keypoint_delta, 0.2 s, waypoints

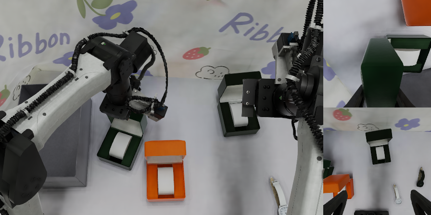R 216 521 275, 1 89 45, 100 1 -4, 94. L -97 693 337, 0 100 5, -34 4 -94, 41. Camera 826, 0 90 44, 100 0 0

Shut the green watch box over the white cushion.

L496512494512500530500497497
